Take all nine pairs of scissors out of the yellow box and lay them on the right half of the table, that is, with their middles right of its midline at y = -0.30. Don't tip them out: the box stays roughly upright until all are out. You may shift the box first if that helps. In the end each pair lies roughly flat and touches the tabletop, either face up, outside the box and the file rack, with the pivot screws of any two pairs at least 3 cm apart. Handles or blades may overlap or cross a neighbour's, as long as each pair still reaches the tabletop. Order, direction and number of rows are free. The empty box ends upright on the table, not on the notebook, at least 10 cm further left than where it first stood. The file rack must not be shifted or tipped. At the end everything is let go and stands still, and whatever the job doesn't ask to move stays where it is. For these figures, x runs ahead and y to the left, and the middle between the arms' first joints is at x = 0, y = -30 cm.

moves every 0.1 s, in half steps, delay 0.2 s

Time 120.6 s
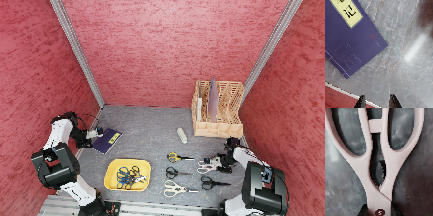C546 R584715329485599507507494600025 L393686348516599506545498411029

R500484500494500500519
R502476502498500500516
R504468504
R500436508
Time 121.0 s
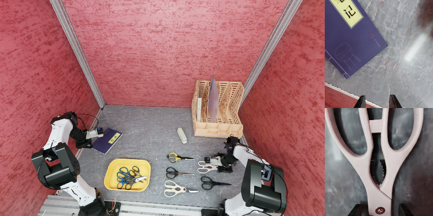C546 R584714328485599504507497600042 L393686348516599506545498411029

R496406508
R452408494502494500500
R407424478502490500500
R370448458498488502514
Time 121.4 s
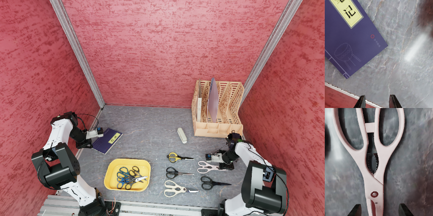C546 R584704332486599506505495600042 L393686348516599506545498411029

R368462454496492502514
R372468456496498502508
R374468462498502500500
R374466466500504500500
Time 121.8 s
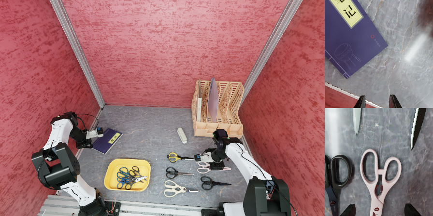C546 R562697327484599505490494599055 L393686348516599506545498411029

R377462473502506500500
R375456482506506502500
R375456486506506502500
R375462484504506502500
